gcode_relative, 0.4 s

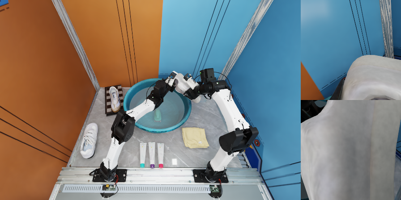R 440 -190 287, 58 31 -76, 63 -76 17, 64. L 537 -99 326, 81 -57 10, -53 -80 -27, 18. Camera -124 57 882, 64 1 -77, 1 -100 0

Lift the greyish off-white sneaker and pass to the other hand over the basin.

T1 G91 G1 X-0.9 Y0.3 Z-0.1 A0.0 B0.0 C0.0 S25.3
T2 G91 G1 X-0.1 Y0.2 Z-0.6 A0.0 B0.0 C0.0 S0.0
